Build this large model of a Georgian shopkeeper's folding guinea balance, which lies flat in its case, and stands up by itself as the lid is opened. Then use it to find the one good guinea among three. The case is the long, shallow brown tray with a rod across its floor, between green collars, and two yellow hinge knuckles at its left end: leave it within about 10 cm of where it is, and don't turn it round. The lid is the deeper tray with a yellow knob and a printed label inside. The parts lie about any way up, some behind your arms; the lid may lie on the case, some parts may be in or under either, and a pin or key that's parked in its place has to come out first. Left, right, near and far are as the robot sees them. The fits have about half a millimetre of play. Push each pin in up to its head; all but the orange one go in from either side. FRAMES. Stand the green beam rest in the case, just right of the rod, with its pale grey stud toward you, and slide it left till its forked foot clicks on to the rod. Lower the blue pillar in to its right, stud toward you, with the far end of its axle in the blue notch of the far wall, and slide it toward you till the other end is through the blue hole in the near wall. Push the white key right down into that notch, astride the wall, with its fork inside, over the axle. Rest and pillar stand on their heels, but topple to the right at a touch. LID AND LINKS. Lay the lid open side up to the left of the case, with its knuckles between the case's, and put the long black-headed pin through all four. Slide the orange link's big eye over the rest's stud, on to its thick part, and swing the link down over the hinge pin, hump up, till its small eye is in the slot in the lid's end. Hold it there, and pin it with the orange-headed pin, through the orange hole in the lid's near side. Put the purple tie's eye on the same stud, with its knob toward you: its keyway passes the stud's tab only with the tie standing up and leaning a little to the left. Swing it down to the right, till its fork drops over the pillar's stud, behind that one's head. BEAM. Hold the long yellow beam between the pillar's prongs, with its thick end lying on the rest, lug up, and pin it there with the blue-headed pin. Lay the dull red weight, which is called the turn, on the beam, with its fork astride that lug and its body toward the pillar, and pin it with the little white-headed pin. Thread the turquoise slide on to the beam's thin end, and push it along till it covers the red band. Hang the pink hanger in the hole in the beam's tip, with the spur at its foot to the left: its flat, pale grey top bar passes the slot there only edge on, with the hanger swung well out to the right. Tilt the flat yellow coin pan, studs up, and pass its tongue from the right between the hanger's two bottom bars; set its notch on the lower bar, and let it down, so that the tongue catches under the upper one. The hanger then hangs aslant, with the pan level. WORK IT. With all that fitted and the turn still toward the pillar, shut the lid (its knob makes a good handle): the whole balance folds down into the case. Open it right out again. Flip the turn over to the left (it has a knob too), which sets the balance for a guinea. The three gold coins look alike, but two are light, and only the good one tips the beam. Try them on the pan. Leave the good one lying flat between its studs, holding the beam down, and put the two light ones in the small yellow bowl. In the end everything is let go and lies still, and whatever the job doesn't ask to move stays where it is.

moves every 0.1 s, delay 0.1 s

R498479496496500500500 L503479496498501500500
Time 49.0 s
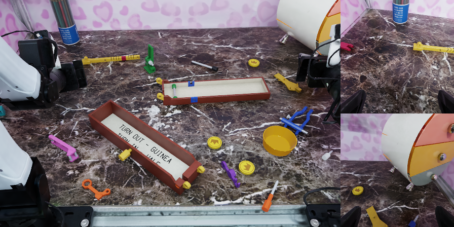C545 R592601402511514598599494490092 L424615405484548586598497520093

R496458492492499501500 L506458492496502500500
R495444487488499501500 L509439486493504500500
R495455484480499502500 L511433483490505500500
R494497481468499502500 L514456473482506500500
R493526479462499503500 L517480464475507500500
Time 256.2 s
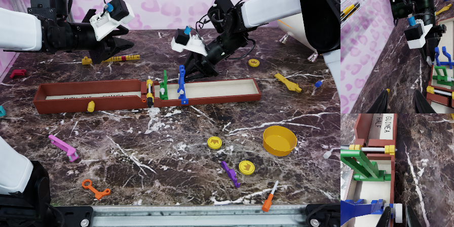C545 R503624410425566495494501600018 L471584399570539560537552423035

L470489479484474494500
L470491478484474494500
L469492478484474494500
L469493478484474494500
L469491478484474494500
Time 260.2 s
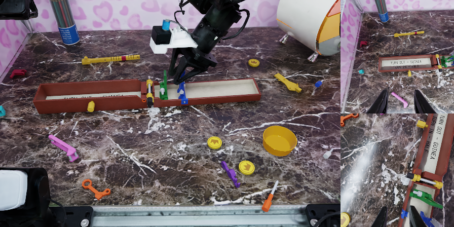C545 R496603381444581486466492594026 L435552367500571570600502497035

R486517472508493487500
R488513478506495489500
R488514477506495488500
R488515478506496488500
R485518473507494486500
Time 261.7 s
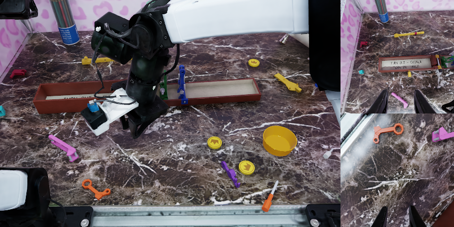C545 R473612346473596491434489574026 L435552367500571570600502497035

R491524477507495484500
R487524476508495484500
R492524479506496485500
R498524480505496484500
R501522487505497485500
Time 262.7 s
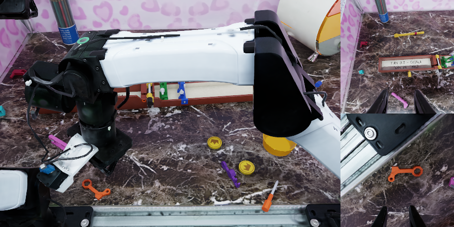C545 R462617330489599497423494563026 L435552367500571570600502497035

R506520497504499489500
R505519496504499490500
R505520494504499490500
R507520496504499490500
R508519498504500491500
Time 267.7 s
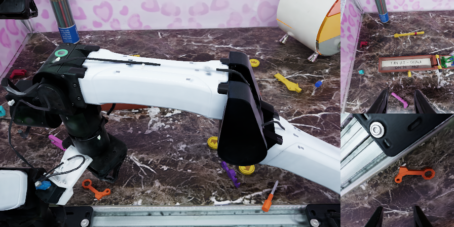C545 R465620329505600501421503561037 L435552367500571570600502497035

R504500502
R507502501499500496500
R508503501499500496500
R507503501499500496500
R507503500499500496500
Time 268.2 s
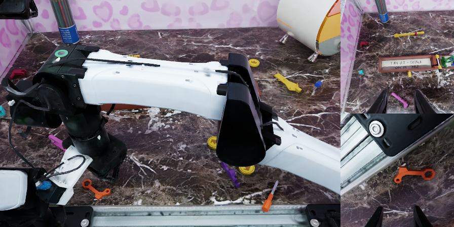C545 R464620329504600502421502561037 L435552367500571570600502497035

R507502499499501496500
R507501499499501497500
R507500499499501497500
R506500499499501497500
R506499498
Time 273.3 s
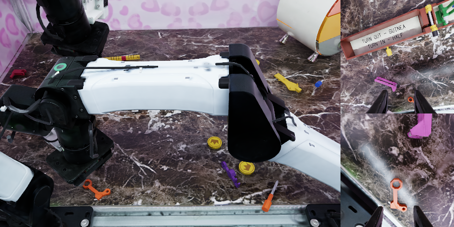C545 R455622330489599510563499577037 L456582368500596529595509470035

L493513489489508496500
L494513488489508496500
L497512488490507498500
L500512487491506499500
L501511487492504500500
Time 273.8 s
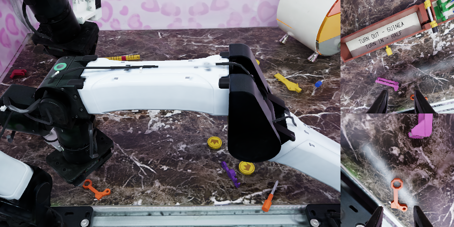C545 R455622330489599509563500578037 L453583369506597525594503465035

L500510487492503500500
L499510487493502501500
L498510487493502501500
L498509489493501501500
L499505492495501501500
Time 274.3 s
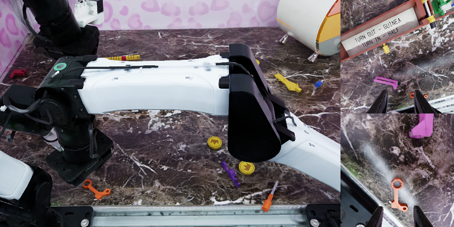C545 R455622330489599509563500578037 L453585367507598521593501463035

L500503496
L500501498
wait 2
R499507502
R498514504
R499514504
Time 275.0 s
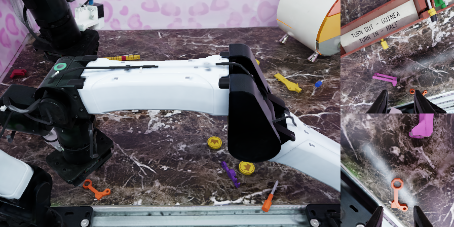C545 R454622330488599509563500578037 L453585366506598518593501462035

R500519503
R500521503
R500520502
R500520501
R500520501
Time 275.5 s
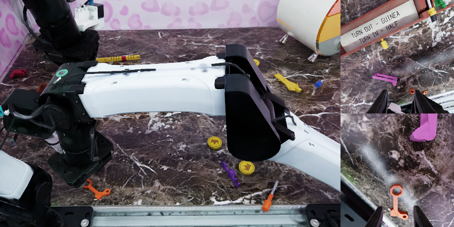C545 R454625331487599509563501578037 L453585366506598518593501462035

R502520501499500497500
R503521501499500496500
R503522501499500496500
R502518501
R501514501
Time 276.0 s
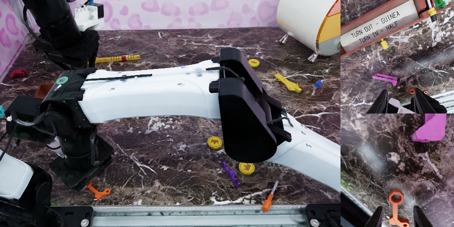C545 R454630331489599509563500577037 L453585366506598518593501462035

R500512501
R500511501
R501511501
R502511501
R502511501
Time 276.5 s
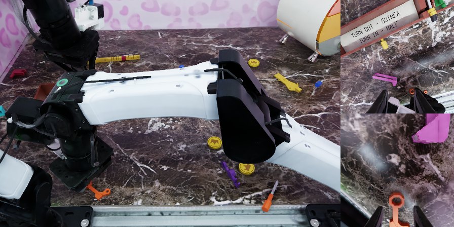C545 R453630331488599509563501577037 L453585366506598518593501462035

R502511500
R502511500
R502508500
R502504500
R502501500
hold
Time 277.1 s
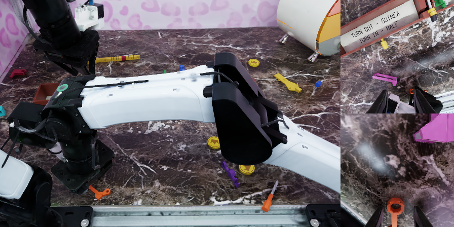C545 R454633331490599508563500578037 L453585366506598518593501462035

hold
R501499500500500500495
R501499500500500500495
R501500499500500500490
R500499499500499500490
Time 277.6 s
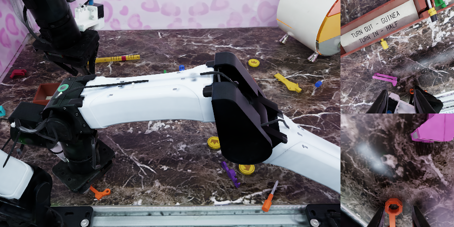C545 R454633332490599509563499577029 L453585366506598518593501462035

R500499499500499500490
R500499499500500500490
R500499499500500500490
R500499499500500500490
R500499499500500500495
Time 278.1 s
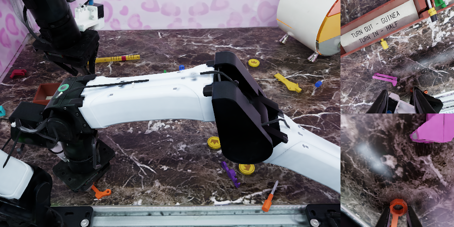C545 R454633332490599509563499578019 L453585366506598518593501462035

R500499499500500500495
R500499500500500500495
R500499500500500500505
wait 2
R507490502
R515481505
R528476508
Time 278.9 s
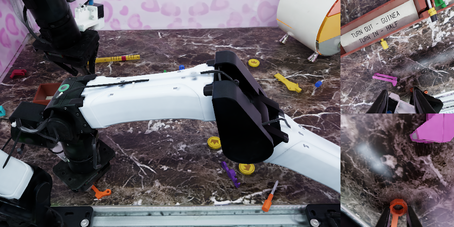C545 R456633331491599509563499578019 L453585366506598518593501462035

R535472510
R527471511501500504500
R520467514502500508500
R519467515502499509500
R523469516502499507500
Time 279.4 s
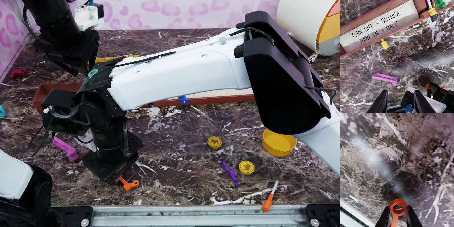C545 R472628334495600507564497577019 L453585366506598518593501462035

R525467517502499507500
R526467519502499507500
R527468517502498506500
R526464513502501507500
R525459509502504509500
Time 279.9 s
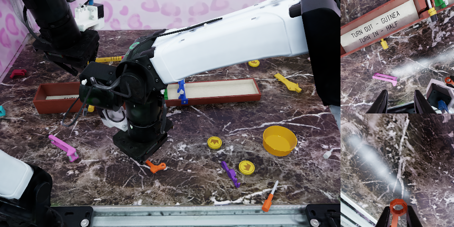C545 R486620341493599508565498576019 L453585366506598518593501462035

R526457506502506509500
R524453506502510511500
R523453508501513512500
R522459508501514511500
R522460511500517511500
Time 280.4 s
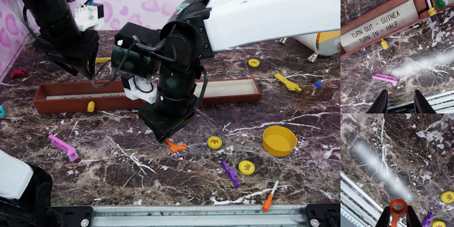C545 R496605343483598511572505569019 L453585366506598518593501462035

R522460513500519511500
R517468510500516509500
R517468513500517510500
R518467515499518511500
R519465519499521513500
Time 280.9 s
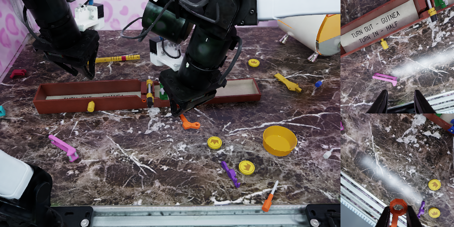C545 R503594348475596515583513554019 L453585366506598518593501462035

R518462523500523515500
R515464524500523515500
R511467524500523515500
R507470527500523515500
R503469530501523517500
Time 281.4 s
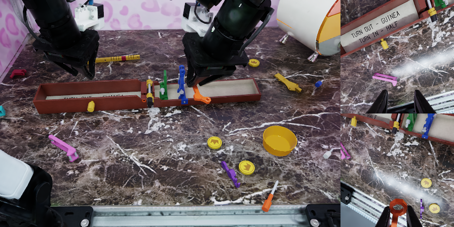C545 R510585358468592522592525528019 L453585366506598518593501462035

R498467534502523519500
R494465537503523520500
R489466540504523520500
R485468543505524520500
R479478546505522519500
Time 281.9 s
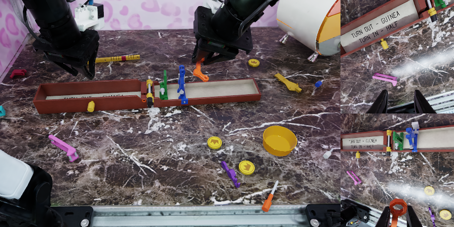C545 R511579370462587532592540502019 L453585366506598518593501462035

R474488548504521517500
R476492542504518514500
R482487530505513511500 L509497500504498493500
R489481520506508509500 L518495500507496486500
R493477515507505508500 L524493501509494481495
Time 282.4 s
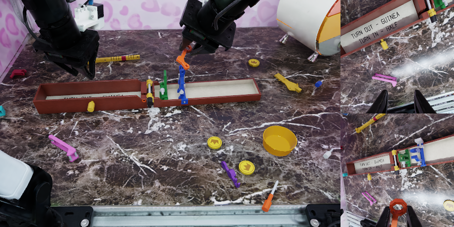C545 R505582380459584537587548486019 L454585365509597521593499464035

R494478513507504507500 L527491503510493479495
R495480511506504506500 L530491506510493478492
R495481510506504505500 L531491506510493477495
R496483509505503504500 L530490507510493477491
R498487506504502503500 L530488508511493477494
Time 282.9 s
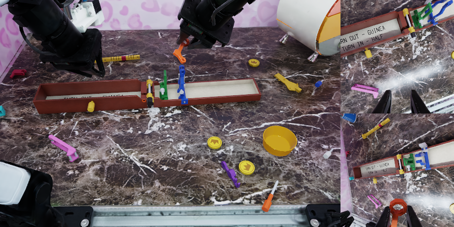C545 R504578383457580541584552485019 L462584364529590534594481471024

R499493503 L530487509511493478492
R501498500 L530487510511494477495
L530486510511493476500
R501499499 L530484511512492475500
R501499498 L532481510513492474500
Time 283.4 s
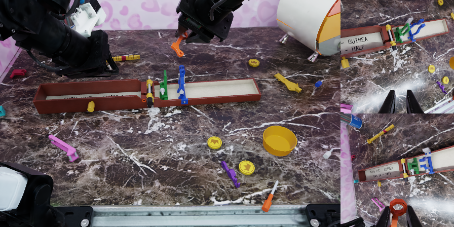C545 R504577384457579544583554485019 L471583364545576546589462475016

R501499498 L532479511514492474500
L532478512514491473500
L530476514515490473500
L528475515515489473500
R500502499 L526472516516489473500
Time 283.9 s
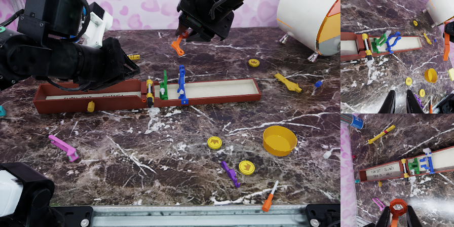C545 R504576384456578544583554486019 L482582363560555558577442475016

R500503499 L518472515513491479500
R500503499 L516472515513491480500
R501503500 L515472513512491480500
R501503500 L516477510511492481500
R501503499 L510479509509493485500
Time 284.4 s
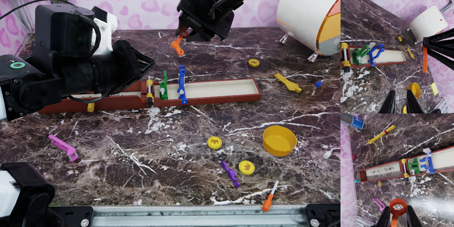C545 R504576384456578544583554486019 L489579365565536567566430474016

R500503499 L508478510509493486500
R500502499 L507480509508494487500
R500502499 L509483507508495488500
R500502500 L509484506508495488500
R500502500 L510484506508495487500
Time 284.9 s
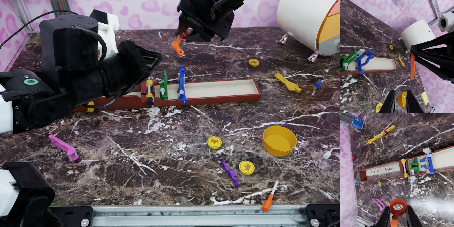C545 R504576384456578544583554486019 L492577366564524573559424472016

R501502500 L507484506506495489500
L503484506505496491500
L501484505505497493500
L501487504504498495500
L501491503503499497500
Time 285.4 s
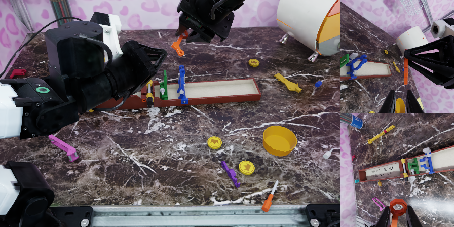C545 R504576384456579544583554486019 L494575367563517575555422471016

L501493502502499497500
L501495501
L501496501
hold
hold
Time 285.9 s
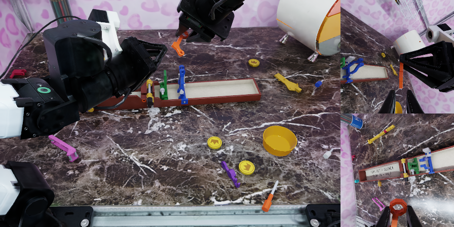C545 R504576384456579544583554486019 L494573367563514576553421470016

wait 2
L501500504499503501500
L502500509499505501500
L505498512499508501500
L507493513499510500500
L511486510501510498500
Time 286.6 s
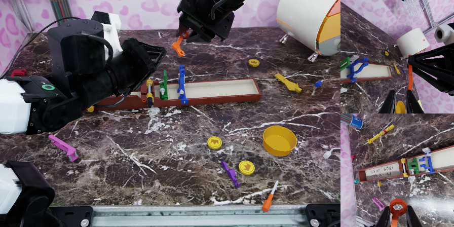C545 R504577384456579544583554485019 L494577371565519574554421473016

L512484507503510498500
L513486504503508498500
L512487504503506498500
L511486505504504498500
L509485506504503498500
